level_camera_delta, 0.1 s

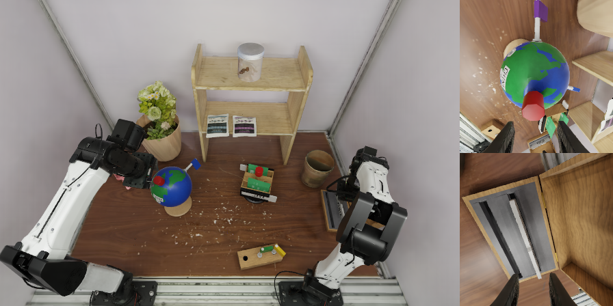R 443 784 410, 17 99 1, 92 -15 -37, 30. L -248 611 409, 18 92 34, 17 -37 91, 47. Camera 883, 0 77 64, 100 0 0

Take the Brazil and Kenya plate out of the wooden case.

R494520504498479516495 L500500500500500500501
